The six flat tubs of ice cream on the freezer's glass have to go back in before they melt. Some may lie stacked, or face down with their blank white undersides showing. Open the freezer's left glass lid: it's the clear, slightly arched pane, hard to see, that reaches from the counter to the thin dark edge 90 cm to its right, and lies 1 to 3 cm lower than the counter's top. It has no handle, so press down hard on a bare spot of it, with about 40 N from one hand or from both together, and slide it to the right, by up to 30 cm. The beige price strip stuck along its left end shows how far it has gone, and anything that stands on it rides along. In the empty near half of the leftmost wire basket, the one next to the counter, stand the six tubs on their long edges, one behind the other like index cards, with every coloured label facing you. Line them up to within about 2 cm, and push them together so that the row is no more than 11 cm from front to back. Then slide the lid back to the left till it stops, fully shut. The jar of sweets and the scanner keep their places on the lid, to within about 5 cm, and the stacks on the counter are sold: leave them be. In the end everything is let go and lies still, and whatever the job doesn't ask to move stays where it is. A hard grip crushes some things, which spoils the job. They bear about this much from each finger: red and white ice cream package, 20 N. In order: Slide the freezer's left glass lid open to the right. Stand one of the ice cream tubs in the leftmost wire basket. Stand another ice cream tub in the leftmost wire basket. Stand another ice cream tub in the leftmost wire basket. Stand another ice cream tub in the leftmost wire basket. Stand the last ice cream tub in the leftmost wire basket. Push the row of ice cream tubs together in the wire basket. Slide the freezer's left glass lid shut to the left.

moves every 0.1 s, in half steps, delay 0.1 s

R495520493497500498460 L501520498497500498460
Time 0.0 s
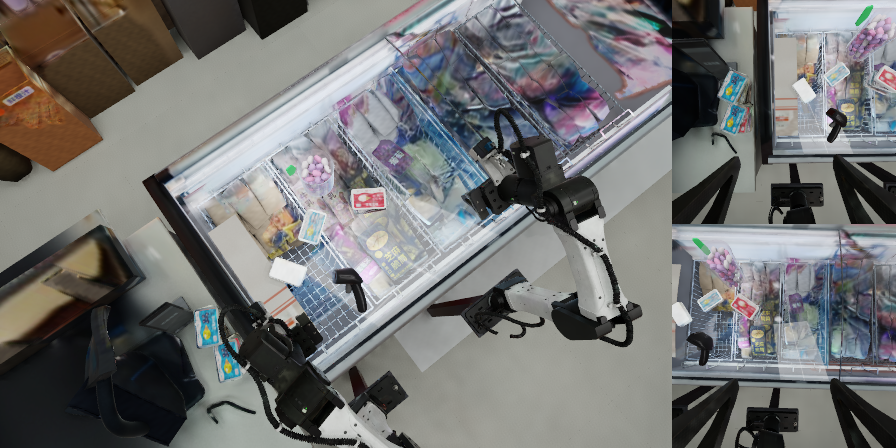C577 R581722323470588538578500562094 L472725242474589537581499559094

R488540486494500495460 L502538497494500495460
R477580471486502489476 L505578494488500490476
R470602463486504486495 L505598494483500489495
R467620458484508485500 L506620492480500489500
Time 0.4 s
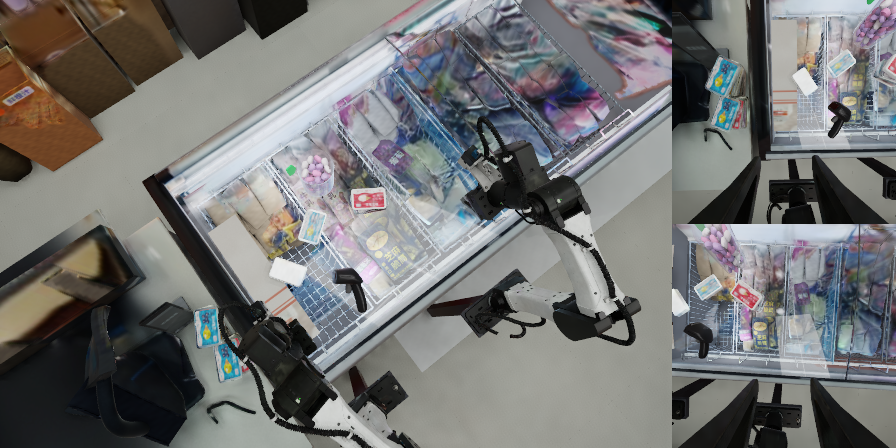C577 R577735317475593526576502566051 L473737241482594530580496559050

R466630460485512483500 L505628494479500491500
R463634463485514483500 L504636495479500491500
R459636465485514483500 L500638497479498491500
R457640468484516482500 L497644500478498490500
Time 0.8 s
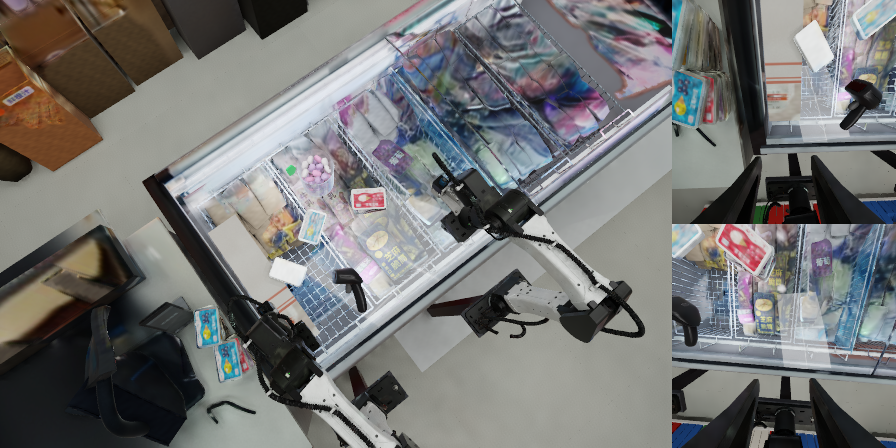C577 R571758307486598513575502566051 L476761237492598516581497559050

R455648467482516481500 L497650500476498488500
R458642469485514483500 L496638502479498491500
R461634472487514484500 L495624503482498493500
R471614485493512492500 L492602507490498500500
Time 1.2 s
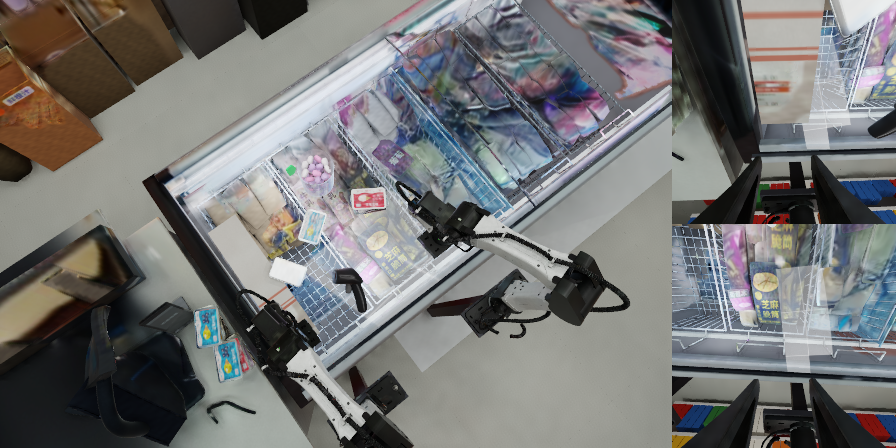C577 R565783299499600500577501564051 L478784236503600502580497560050

R479600494498512496500 L492588507
R488578498500510500500 L493570505
R490564502502506501500 L493558505
R493540502 L493536505
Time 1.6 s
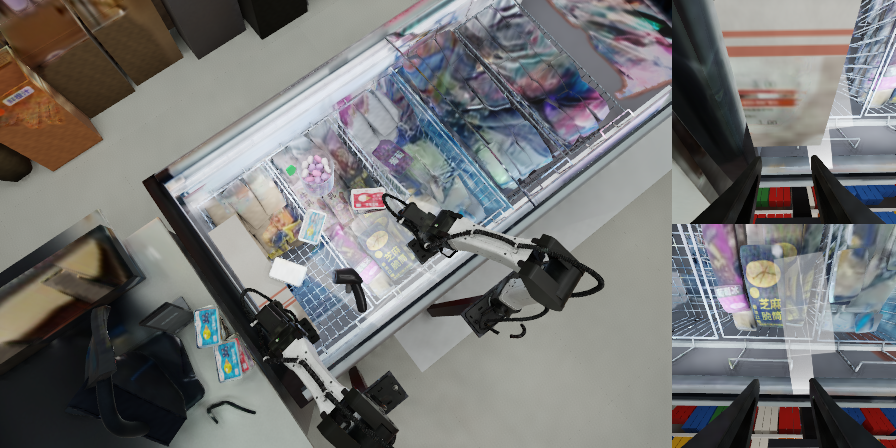C577 R562797299501600499579500562051 L477797237502600501580498560050

R497522500 L498520503
R501510496 L500508500
R506508492 L505506497
R510508490497504495500 L508506493494500498500
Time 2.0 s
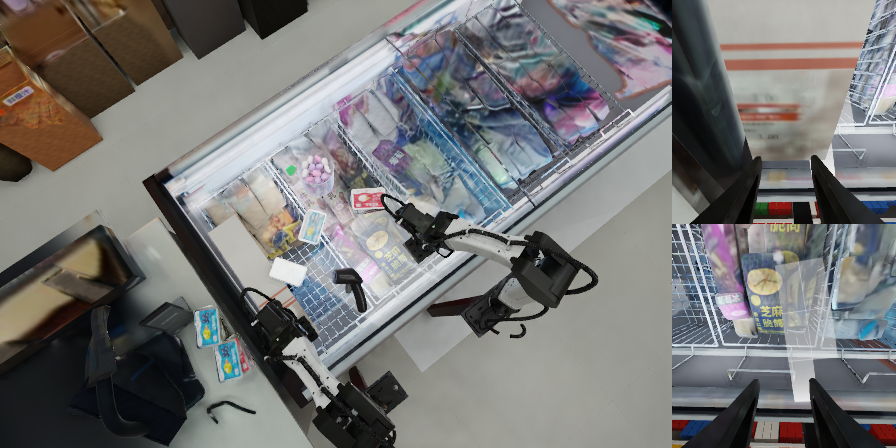C577 R561798300498600501579501561051 L475799238500600503580499560050

R512508489497504495500 L509506492493500497500
R512508489497502495500 L509506492494500495500
R509506492 L507504491495500496500
R507504495 L506502492
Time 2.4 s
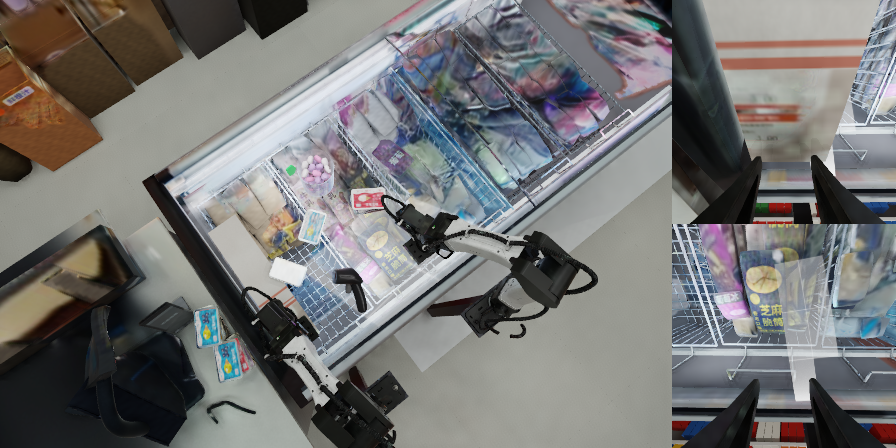C577 R561799299499600500580501561051 L476799238500600502580499560050

R505502497 L506500492
R504500498 L505500494
R504500498 L507500495
R504500498 L507500495
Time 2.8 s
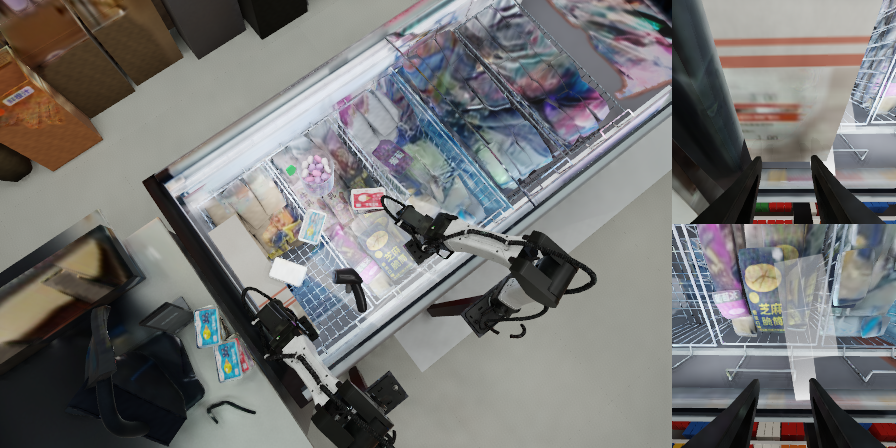C577 R561799299499600500580500560051 L476799237500600501580499560050

R504500498 L502500497
R504500498
R504500498
R504500498
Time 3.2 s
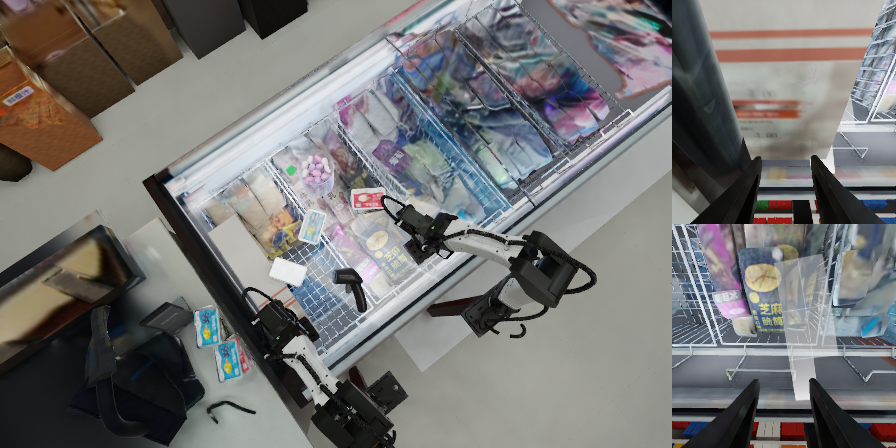C577 R562799299500600500580500560051 L477800237501600500580499560050

R504500498
R504500498
R504500498
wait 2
R502506501 L500506500
R500516500 L500518500
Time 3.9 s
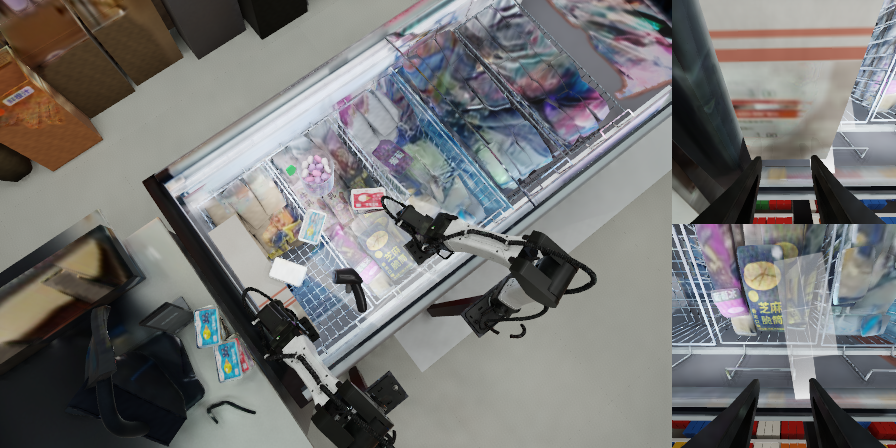C577 R562800298500600499580500560051 L477800237501600500580499560050

R502524501 L501526498
R499528502 L499534502
R491524508505500507500 L494532508505500504500
R484524513507500508500 L488532511506500505500
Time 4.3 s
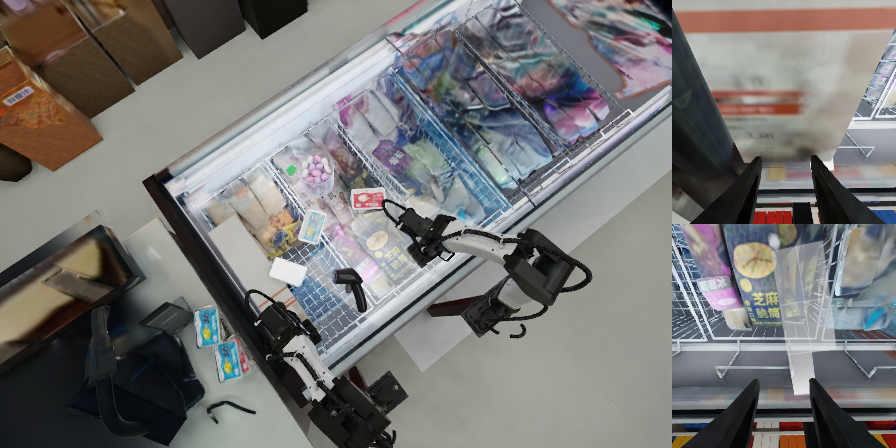C577 R565803296504600496580499560051 L479803235504600497580498560050

R482528513508500509500 L493534509506500505500
R486536512507500508500 L494542508506500505500
R486542512507500508500 L494546508506500505500
R484546513507500508500 L493546509506500505500
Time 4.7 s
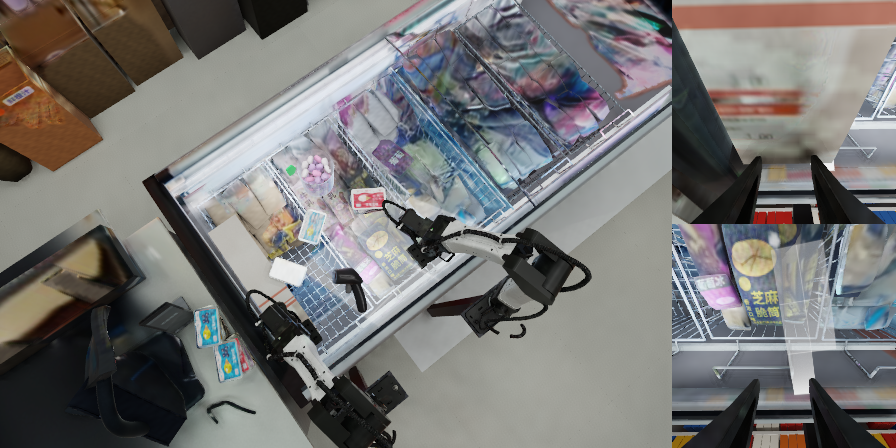C577 R565804296504600496580499560051 L479803235503600497580499560049

R483546515508500509500 L488546511506500505500
R482548516508500509500 L490548512506500505500
R480546515508500509500 L490548512506500505500
R480546515508500509500 L490548512507498503500
R479546517510500510500 L488546511509500505500
R479546517510500510500 L488546511509500505500
R479548517510500510500 L490546512508500506500
R479548517510500510500 L490548512506500505500
R479548517510500510500 L490548512506500505500
R479548517510500510500 L490548512507500503500
R479548517510500510500 L490546512509500505500
R479548517510500510500 L490546512509500505500
R479548517510500510500 L490548512508500506500
R479548517510500510500 L490550512506500505500
R481548518510500510500 L490550512506500505500
R482548519510500510500 L492548514507500503500
R484548520510500510500 L492546517509500505500
R487548523510500510500 L495546519509500505500
R490548522510500510500 L499546520508500506500
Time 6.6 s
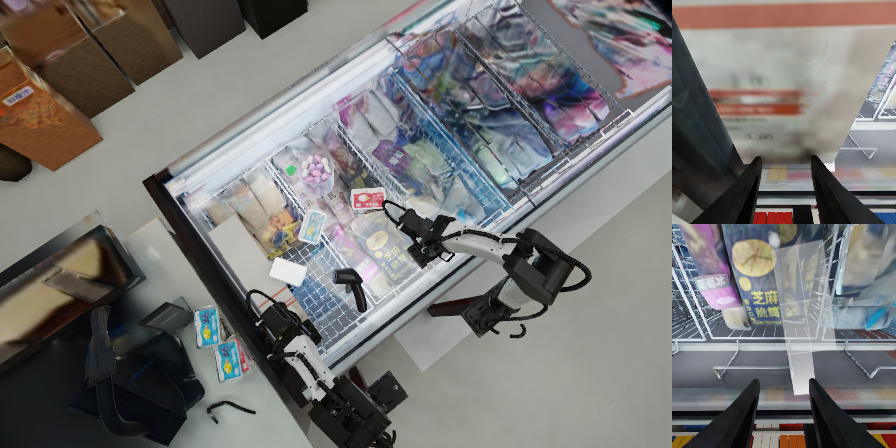C577 R565804296504600496579499561051 L479803235503600497580499560049

R493548525510500510500 L502548522508500506500
R497548529508500509500 L507548526506500505500
R502548532509500507500 L513550528507500503500
R507548536509500507500 L515548532509498502500
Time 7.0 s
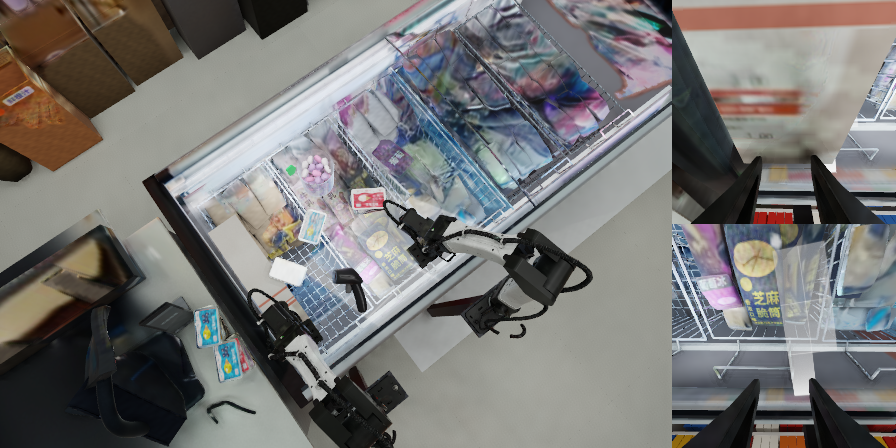C577 R565804296503600496580500561051 L479803235501600496580501559049

R511546537509500507500 L520548536509498502500
R514546540509500507500 L523548539509498502500
R516546541509498507500 L524548540510498503500
R517546542509498507500 L526546541512496502500
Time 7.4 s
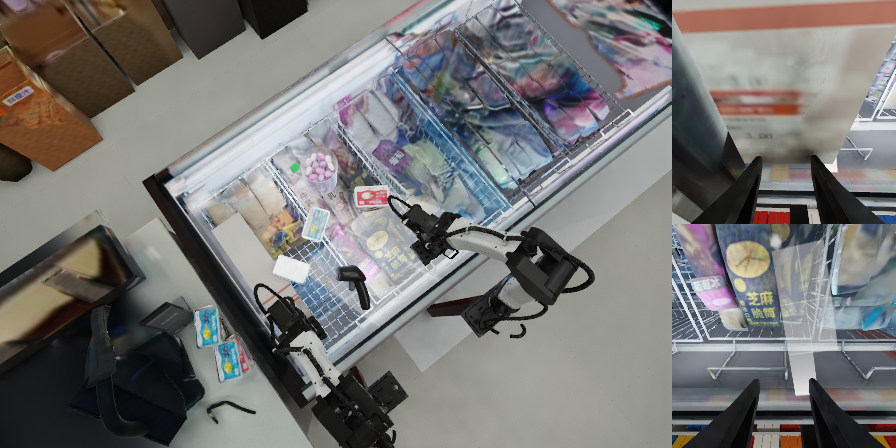C577 R568804299503600496581500559051 L482803237501600496581502559049

R519546543509496507500 L526546541512496502500
R521544545509496507500 L527546542512496502500
R522544546509494507500 L531548545510496500500
R524544547511494506500 L532548546512496502500
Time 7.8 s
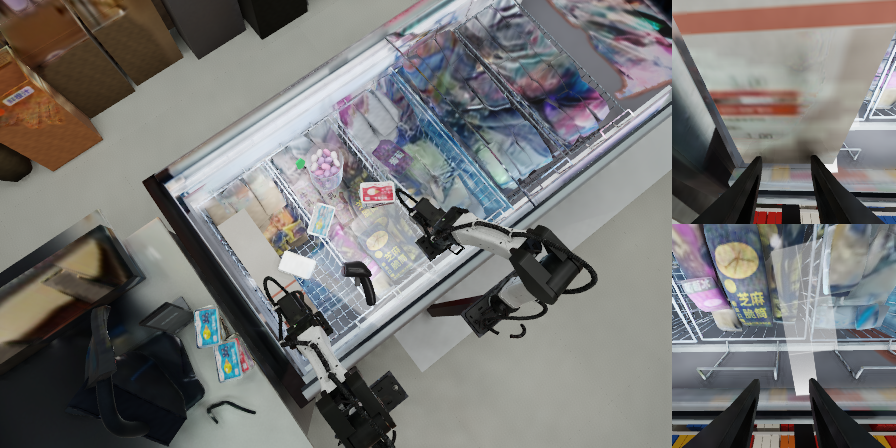C577 R573804302503600496581500558051 L486803240500600496581502558049

R527542550511494506500 L534546547510494500500
R528542551512494507500 L535546549510494500500
R530542552512494507500 L538546548510494500500
R532542553512492507500 L542548547508496499500
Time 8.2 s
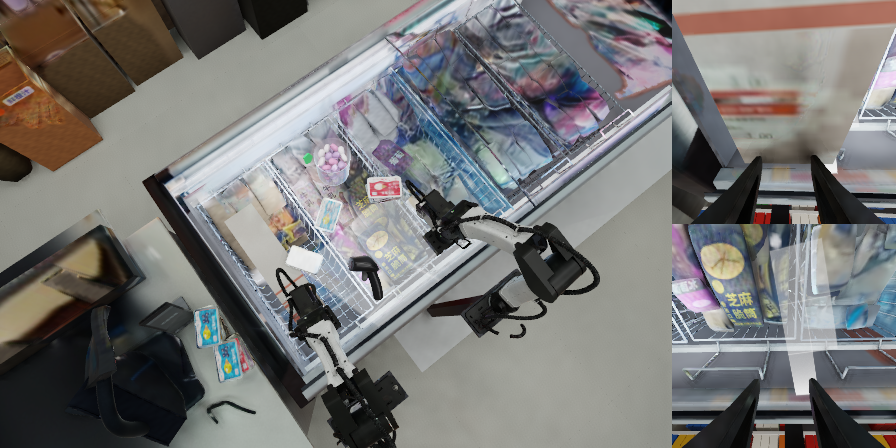C577 R578804306503600495582501558051 L492803244500600496581503558049

R533542555511492506500 L542548549508494499500
R536542557511492506500 L546548552507494498500
R538542558511492506500 L546548552507494498500
R538542558511492506500 L547550553508494496500
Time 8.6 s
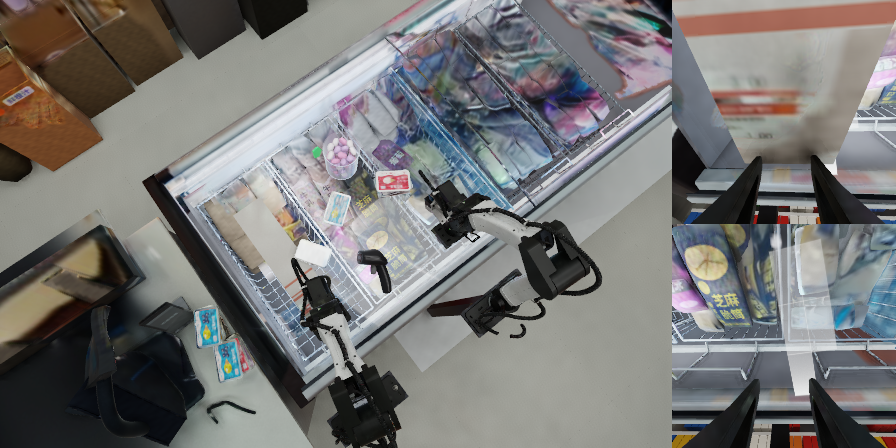C577 R584804311502600496582501558051 L498803249499600497582503558049

R540544555509492505500 L546550552508494496500
R539544554509492505500 L546550552507492498500
R539546554510492503500 L546550552507492498500
R539546554509492502500 L546550552507492498500
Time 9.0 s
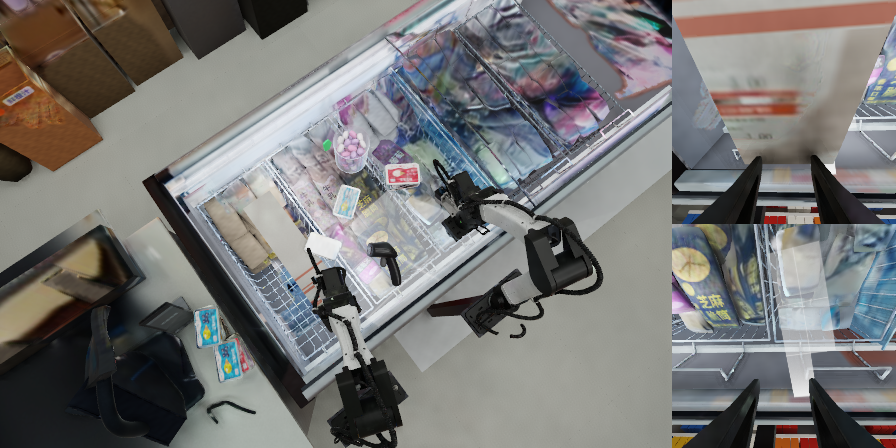C577 R592804316502600497581501558051 L505803255500600498582502557049

R539546554507492503500 L546552552507492498500
R539546554507492503500 L547552553505492497500
R539546554507492503500 L547552553504492498500
R539546554506492505500 L547554553506494499500
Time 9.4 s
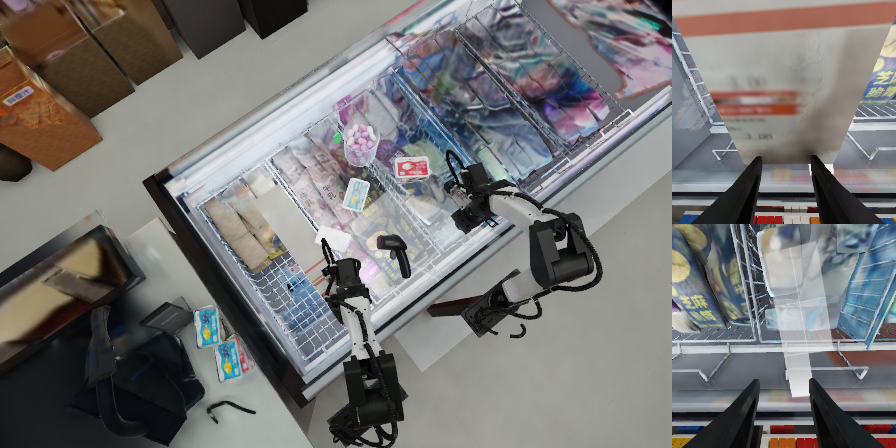C577 R599804321502600497581500558051 L512803260500600497582501558049

R539546554507494503500 L547554553506494499500
R539546554507492503500 L547556553507494498500
R539546554507492503500 L546556552506492499500
R539548554506494505500 L546558552507492498500
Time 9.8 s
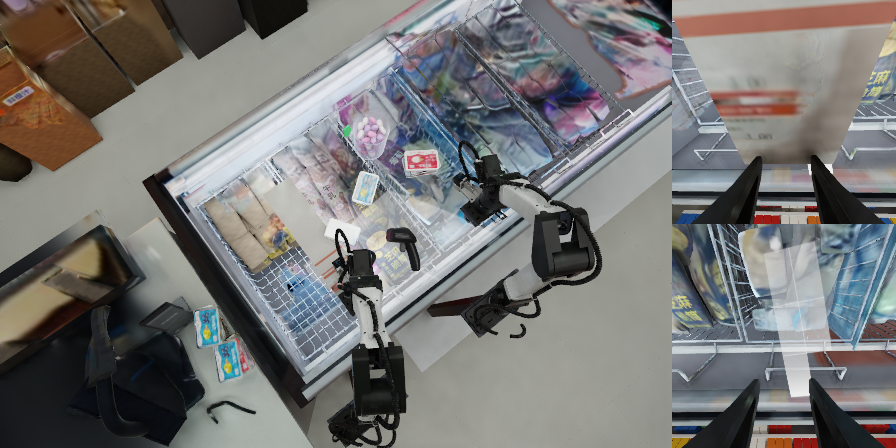C577 R605804327502600497581500558051 L519803265500600497582501558049

R540548555507494503500 L547558553506492499500
R540550555509494505500 L547560553506494499500
R540550555509494505500 L547562553506494499500
R539552554507492503500 L546564552506494499500
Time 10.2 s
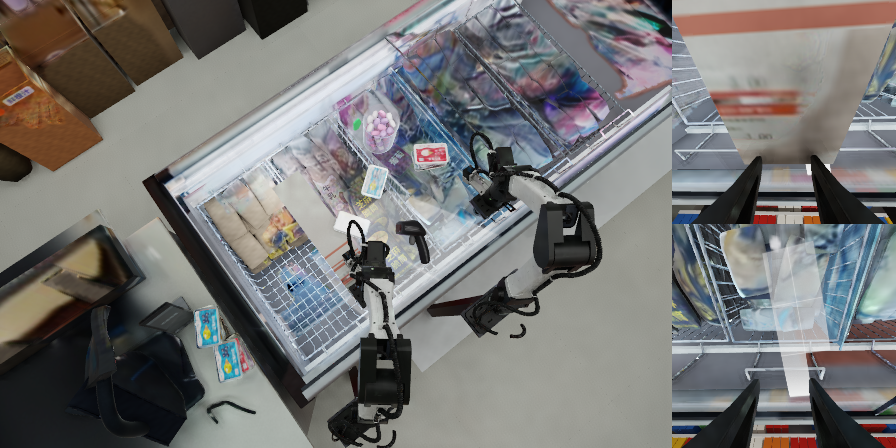C577 R612804332502600497581500558051 L526803270500600498582501558049

R536552552507494503500 L542566549506494499500
R528552545507494503500 L533566542506494499500
R522554540507494503500 L526568538506492499500
R517556537507494503500 L521570535504492501500
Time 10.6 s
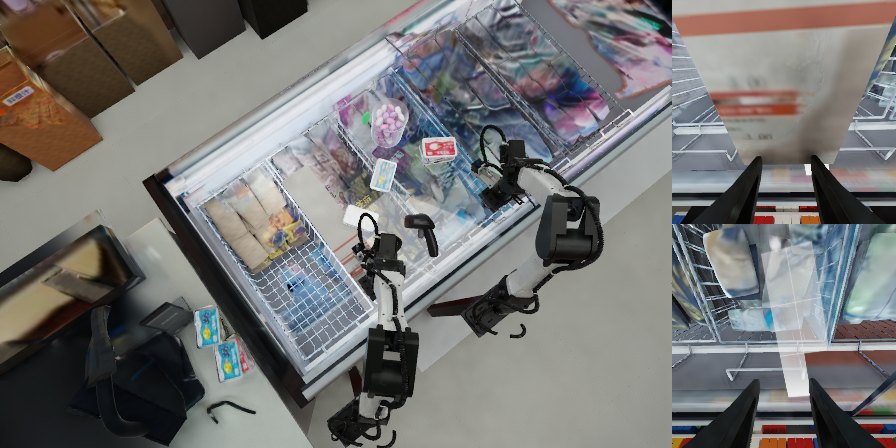C577 R618804336502600497581500558051 L532803275501600498582500558049

R515558535507494503500 L519572533504494501500
R512560533507494503500 L516574531504496501500
R512560533507494503500 L516574531504496501500
R512562533507494503500 L516576531504496501500
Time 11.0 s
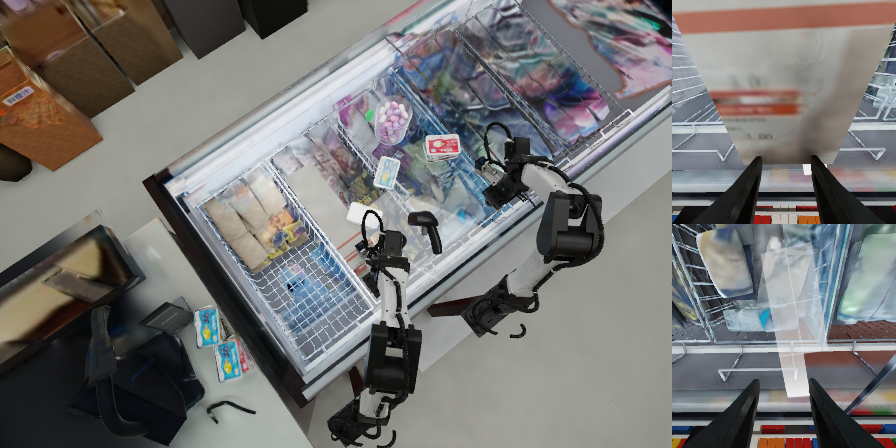C577 R620804338502600497581500559051 L534803276502600498581500558049

R511562532506494502500 L515578530504496501500
R509564530506494502500 L513580528504496501500
R506566528507494503500 L512580527504496501500
R503566525507494503500 L507580526503496502500
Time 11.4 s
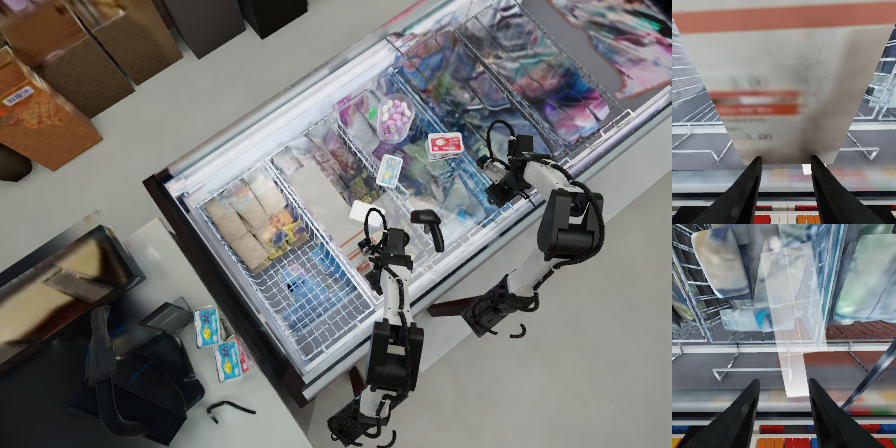C577 R622804339502600497581500559051 L536803278502600498581500559049

R501566524507496503500 L504582524503496502500
R500568523507496503500 L504582524506496502500
R501568524507496503500 L504584524506496502500
R500570523507496503500 L504584524506496502500
